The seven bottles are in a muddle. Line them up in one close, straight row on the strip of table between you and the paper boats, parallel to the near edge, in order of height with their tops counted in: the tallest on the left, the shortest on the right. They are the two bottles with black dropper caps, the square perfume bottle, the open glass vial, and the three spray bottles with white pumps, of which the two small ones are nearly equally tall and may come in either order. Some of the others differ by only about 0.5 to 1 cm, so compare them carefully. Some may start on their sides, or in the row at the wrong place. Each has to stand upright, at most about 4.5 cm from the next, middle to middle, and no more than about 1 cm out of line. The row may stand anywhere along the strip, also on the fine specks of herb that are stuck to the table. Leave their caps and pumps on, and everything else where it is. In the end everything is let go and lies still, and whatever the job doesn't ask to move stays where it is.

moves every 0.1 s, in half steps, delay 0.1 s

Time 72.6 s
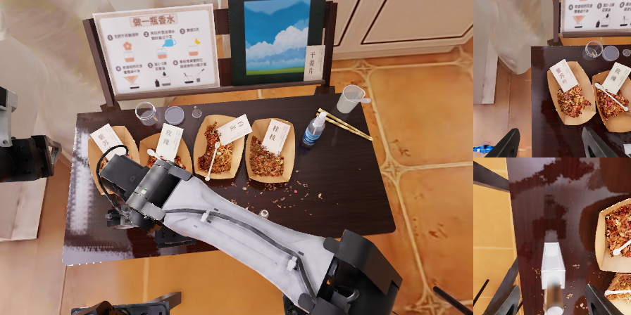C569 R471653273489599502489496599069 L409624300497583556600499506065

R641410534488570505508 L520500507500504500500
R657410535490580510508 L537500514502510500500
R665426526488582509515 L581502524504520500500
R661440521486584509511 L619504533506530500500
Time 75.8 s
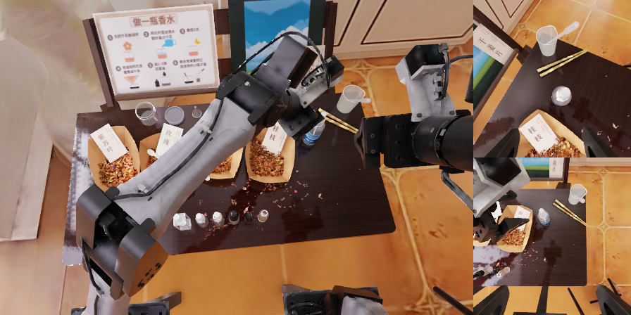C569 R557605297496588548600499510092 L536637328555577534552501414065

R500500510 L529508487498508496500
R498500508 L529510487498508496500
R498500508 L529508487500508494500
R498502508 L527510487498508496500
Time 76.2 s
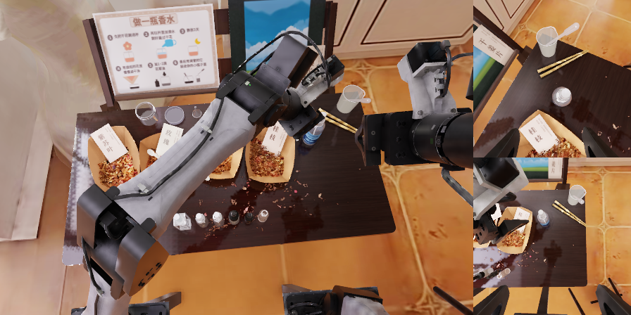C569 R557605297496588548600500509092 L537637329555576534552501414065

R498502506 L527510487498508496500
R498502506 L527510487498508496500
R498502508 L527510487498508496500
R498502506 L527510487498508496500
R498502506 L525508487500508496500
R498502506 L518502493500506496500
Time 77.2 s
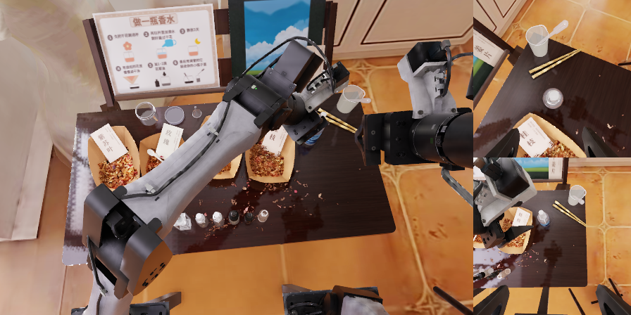C569 R557605298496588548600500509092 L539639326556577530549499413065

R500502504 L504496506
L504496506
L504496506
L504496504
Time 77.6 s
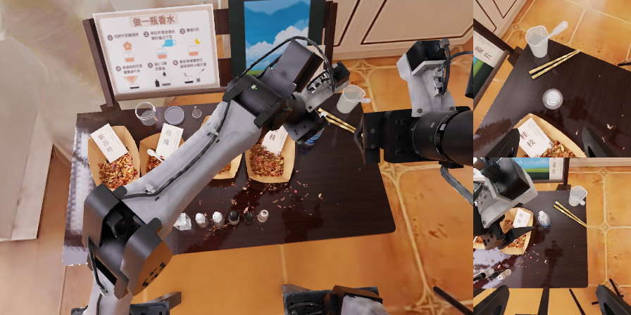C569 R557605298495588548600500509092 L540638326557576530548499413065

L502498504
hold
hold
hold
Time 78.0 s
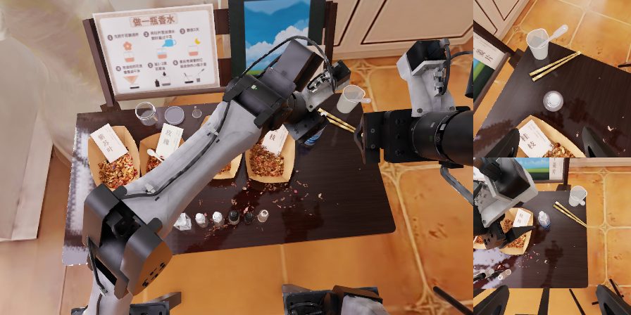C569 R557605298495588548600501509092 L540638327557576531548499412065

L507528512502494500500
L515554523504490502500
L527586523502490502500
L531612519500490504500
L533606518500490502500
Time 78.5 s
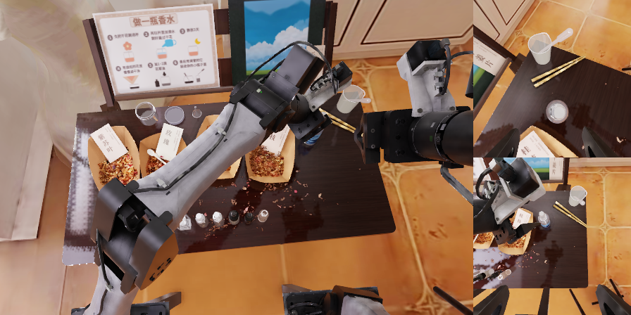C569 R557605298495588548600501509092 L544646330558574533548501413065

L533582524502490500500
L525552523504490498500
L519536523504490498500
L511512519504490496480
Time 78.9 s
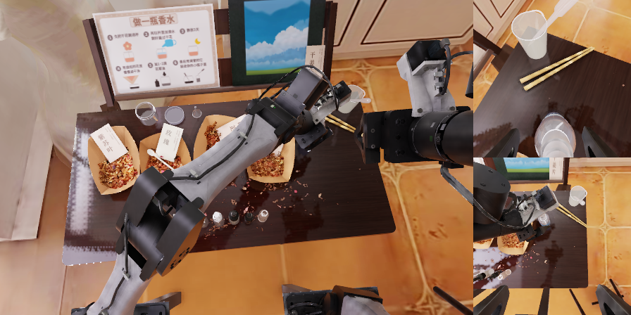C569 R557605298495588548600501509092 L548659331557575532548501412065

L507498514504490496480
L504492504502492498470
L502496498498494500480
L498500494496496502490
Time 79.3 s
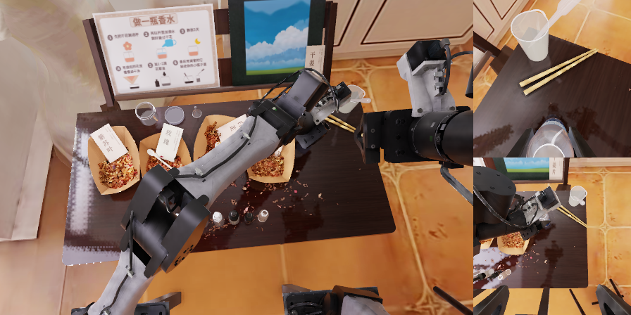C569 R557605298495588548600501509092 L550660333558574533549501413037

L498502490494498502490
L490478492494498504490
L484454491492498506490
L480408493494500506490
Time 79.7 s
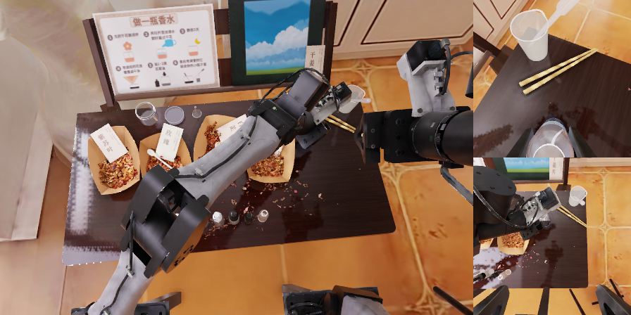C569 R557605298495588548600501509092 L549659332558575533549501413037

L474372495494504506490
L434364489500514510490
L395376481501522516490
L337430469499530524490
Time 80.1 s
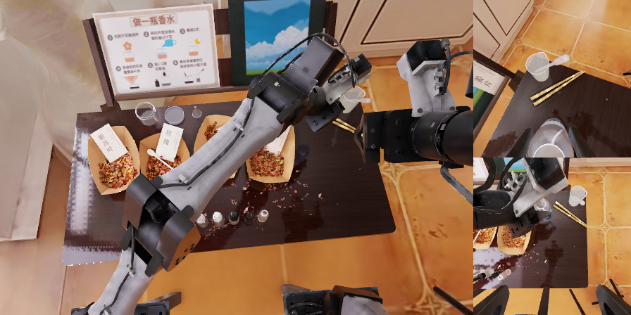C569 R557605298495588548600501509092 L550639333561572533544504410037

L310434459505536524490
L306420445515542515490
L323412434524548507490
L338430415526548503490
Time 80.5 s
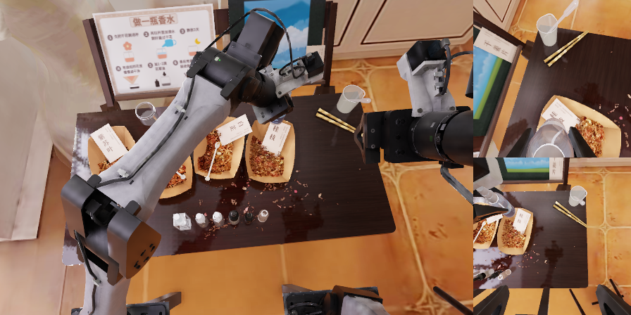C569 R557605298495588548600501509092 L522634332556579526531510405037

L342454401522546503490
L347476389518540503490
L353482389520536499490
L359490377518528497490
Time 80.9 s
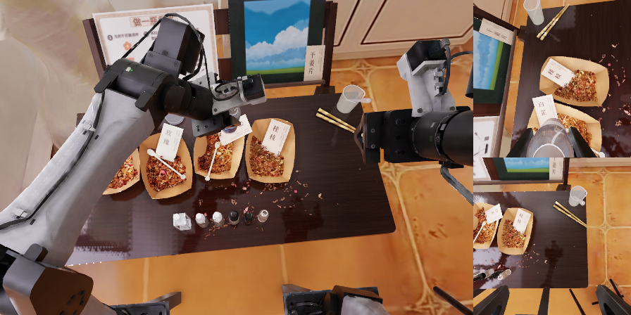C569 R557605298495588548600501509092 L493630319558578523511520403037

L366496370516524495490
L378504362514516493490
L386514357512510493490
L399530343506502492490
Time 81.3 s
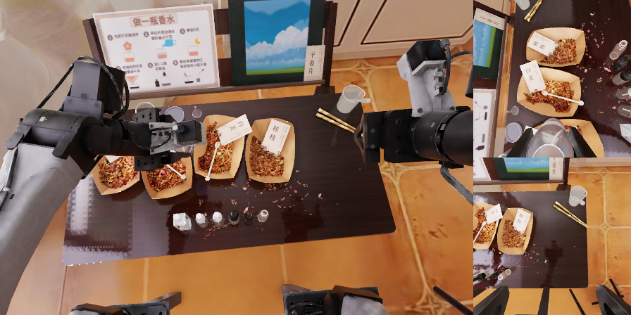C569 R557605298495588548600501509092 L473632304560575526507528404037

L409540338500494492490
L429556335494486490490
L446568333489480487490
L481580357487482485490
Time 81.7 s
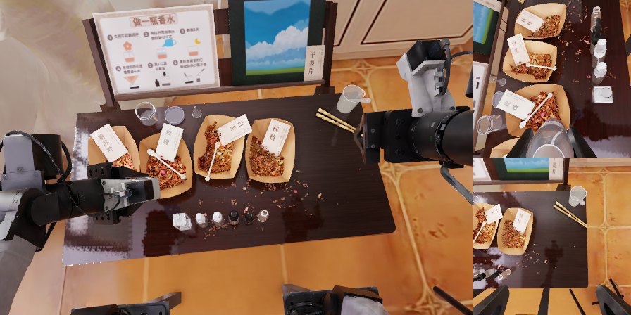C569 R557605298495588548600501509092 L456639284558573536515534407037

L509584384485484485490
L532568423487492485490
L534552454489496487490
L525526479494496490490
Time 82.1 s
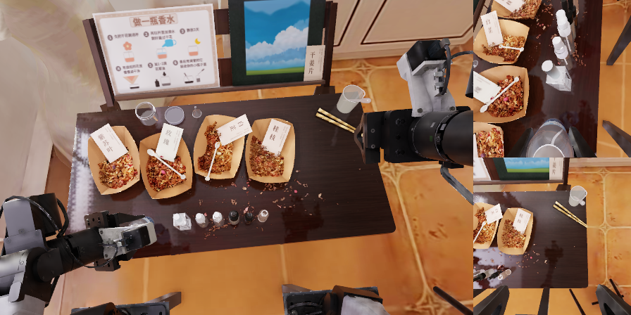C569 R557605298495588548600501509092 L454651269557573537523530407037

L517514487494494490490
L511506486494494492490
L511506482492496492490
L511506478492496492490
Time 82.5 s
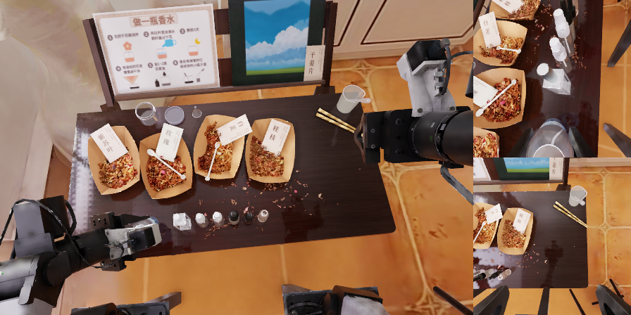C569 R557605298495588548600501509092 L455653270558572538523531408037

L511506476490496492490
L511508476490496492490
L511508476490496492490
L511508476490496492490
L511508476490496492490
L511508476490496492490
L511506478492498492490
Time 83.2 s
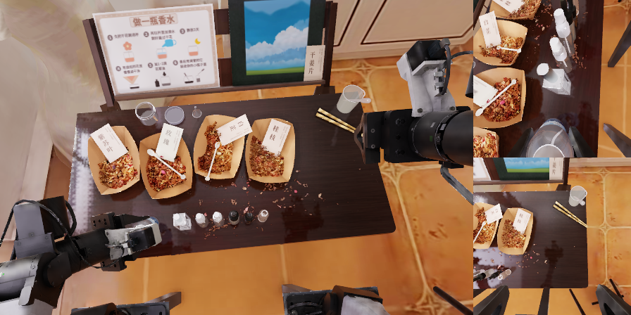C569 R557605298495588548600501509092 L455653269558572539524530408037

L509504482492498494490
L507502486494500496490
L507502488494500496490
L507502488494500496490
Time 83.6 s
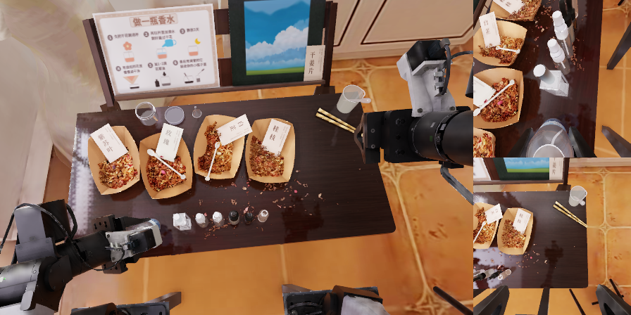C569 R557605298495588548600501509092 L456653269558571539525530408037

L507504488494500496490
L505504488494500498490
L505504488494500498490
L504502490
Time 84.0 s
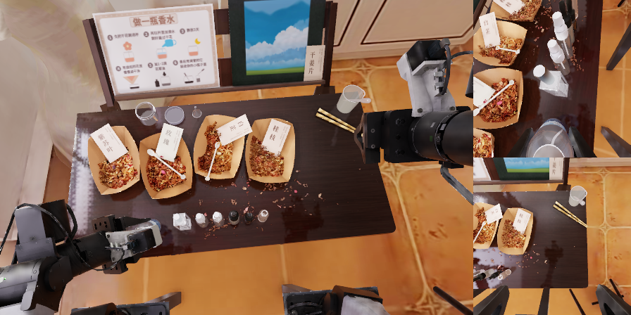C569 R557605298495588548600501509092 L456653268559571539526529408037

L504502490
L504502490
L504502490
L504502490
L510500496490506498490
L516498503484512495490
L522500507480516495490
L521498513480516495490
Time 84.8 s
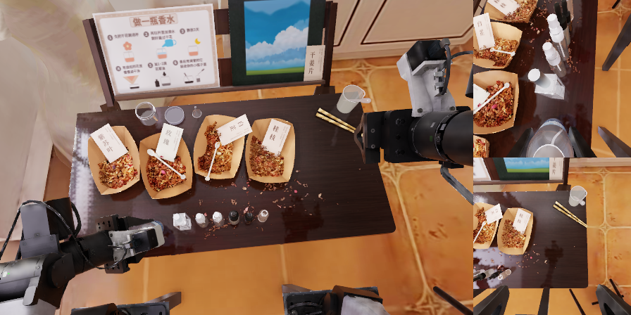C569 R557605298495588548600501509092 L458654268561572534523524406037

L521496515482516495490
L519498515482516495490
L519500515482514495490
L517504513482514497490
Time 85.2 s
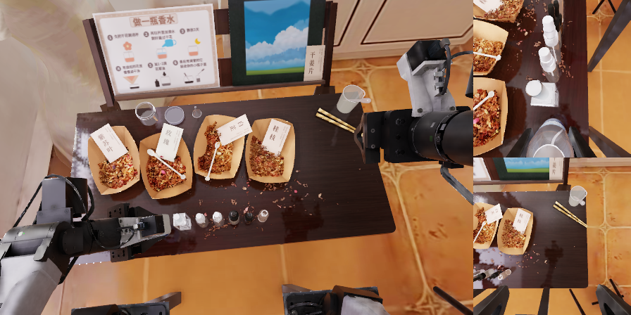C569 R557605298495588548600501509092 L461657270564574519517511402037

L516506509482512497490
L512506511484508497490
L506506508486506497490
L504504506488504497490
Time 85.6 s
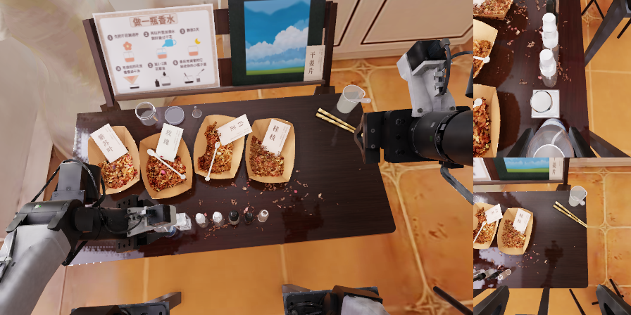C569 R557605298495588548600501509092 L463660272566575508512500401037

L502500504492504498490
L502500498494504500490
L500502494494504502514
L498502492494504502509
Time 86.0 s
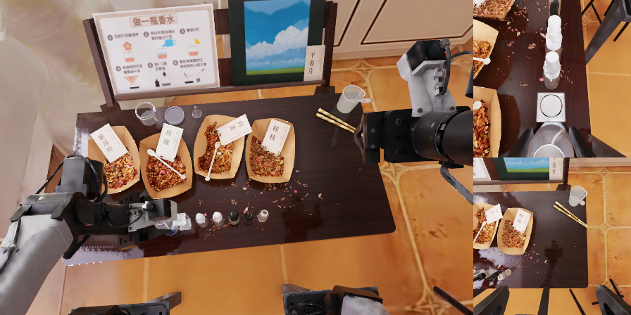C569 R557605298495588548600501509092 L464660273567574507512499401038

L498502490494504502540
L498502490494504502532
L484484489496504504518
L470468489496506508500
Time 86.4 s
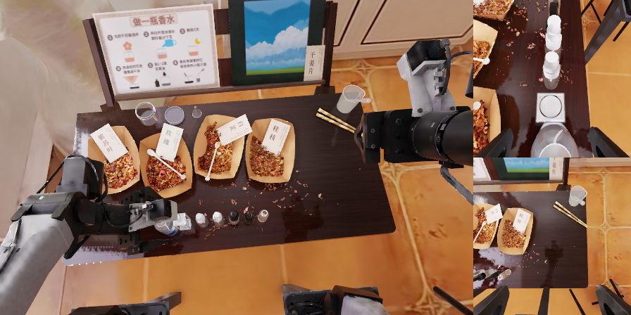C569 R557605298495588548600501509092 L464660273567574507512499401079

L444434493489492512500
L422412496483476517500
L410398502473454525514
L408394502465442530514
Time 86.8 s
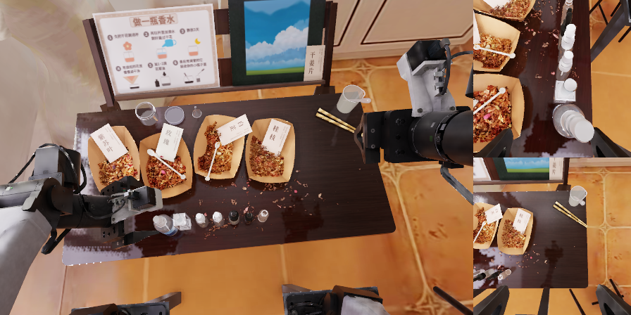C569 R557605298495588548600501509092 L454647278562577515523500403085

L424414505463436528507
L434438509463436524500
L452470502467446519500
L460486504471454515500
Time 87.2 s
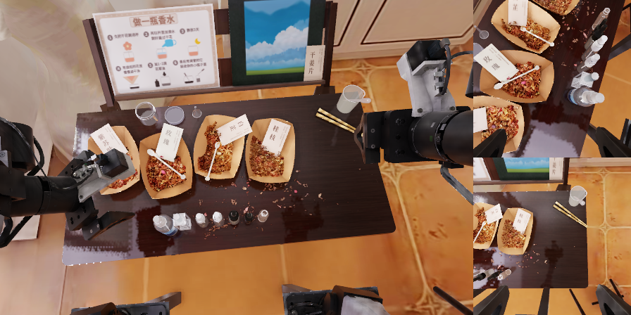C569 R557605298495588548600501509092 L445634284549584524549496413091

L470498499477468511500
L478504495482480509500
L482504491486490507500
L484504491488494507500
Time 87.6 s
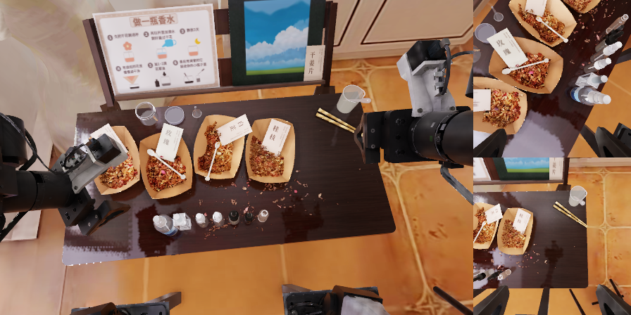C569 R557605298495588548600501509092 L443633285545586525559493419091

L484502491490496508500
L484502491490496508500
L486502491492496508500
L486502491492496506500
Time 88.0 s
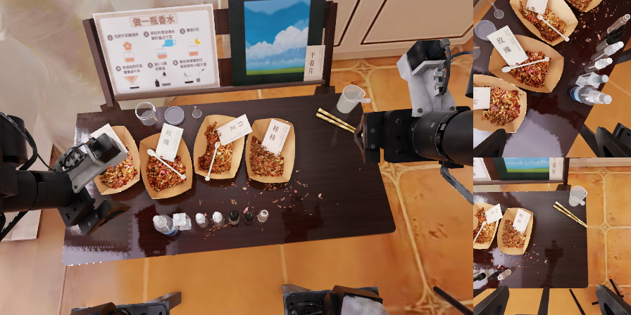C569 R557605298495588548600501509092 L443634285544586525560492420091

L486502491492498506500
L486502491492498506500
L488502491492498506500
L488502491492498506500
L488502491492498506500
L486502491492498506500
L488502491492498506500
L490500492494500506500
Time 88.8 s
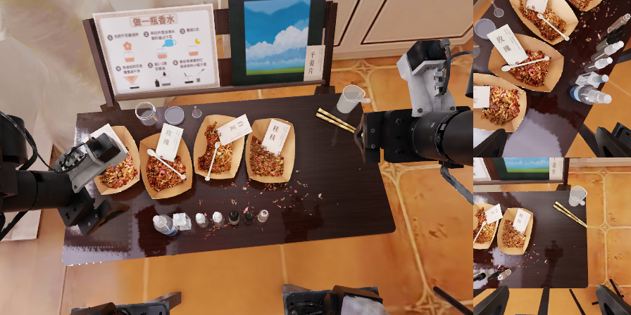C569 R557605298495588548600501509092 L443634284544587524560492421091

L490500494494500506500
L490500494494500506500
L490500496494500506500
L490502494494498506500
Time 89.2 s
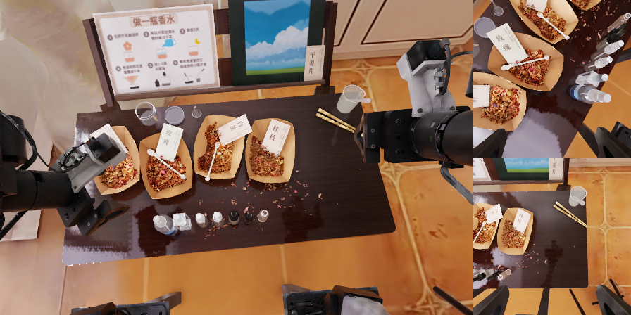C569 R557605298495588548600501509092 L442634284543587524560491421091

L490502494494498506500
L490502494496498504500
L490500494496498504500
L490500494496500504500
L492500494496500504500
L492500494496500504500
L492500494496500504500
L494500494496500504500
L494500494496500504500
L494500496
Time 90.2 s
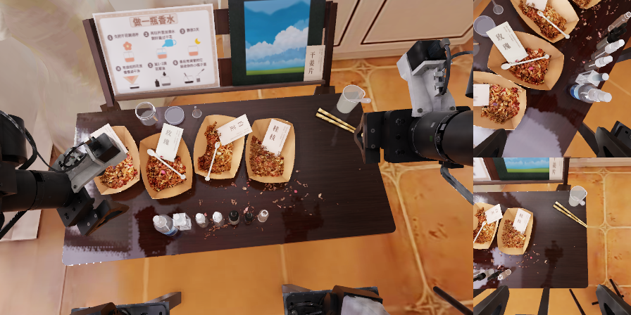C569 R557605298495588548600501509092 L442634284543587523561491421091

L492500496
L492500496
L494500496
L494500496
L494500496
L494500496
L494500496
L494500498
L496500498
hold
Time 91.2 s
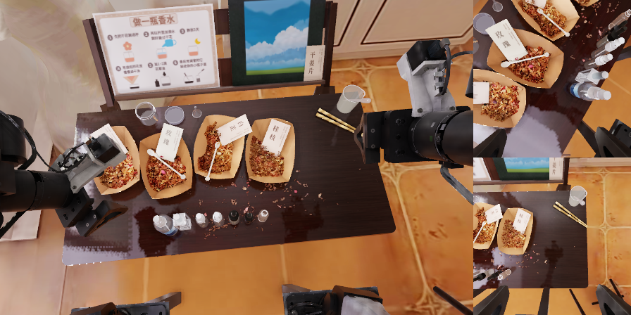C569 R557605298495588548600501509092 L442634284542588522561491421091

hold
hold
hold
hold
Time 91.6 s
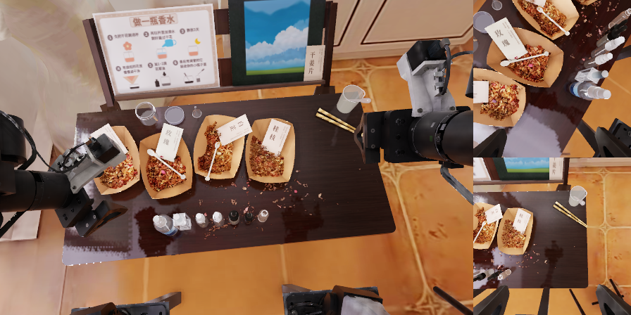C569 R557605298495588548600501509092 L442634283542588522561491421091

done
